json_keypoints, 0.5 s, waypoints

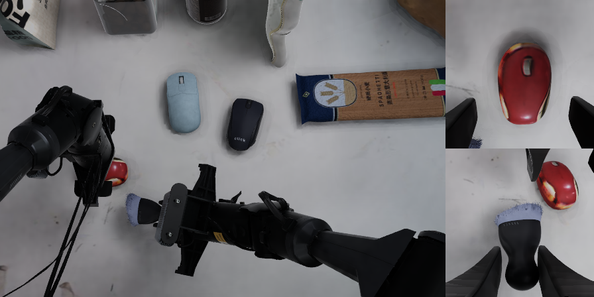R 204 84 68, 20 70 -69, 98 -18 11, 28. L 285 195 55, -1 1 -100, 100 4 -1, 78. Camera 20 -10 987, 31 1 -95, 3 -100 0
{"right": {"points": [179.8, 0.1, 150.7, 180.6, 88.4, 65.9, 227.8, 79.6, 71.0]}, "left": {"points": [286.3, 193.4, 174.5, 334.2, 196.7, 54.2, 236.6, 192.8, 54.9]}}

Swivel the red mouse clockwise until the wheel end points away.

{"right": {"points": [180.0, 0.1, 150.8, 194.5, 85.9, 67.5, 214.1, 82.3, 69.6]}, "left": {"points": [288.2, 200.1, 151.6, 336.3, 203.6, 31.3, 238.3, 198.7, 32.0]}}
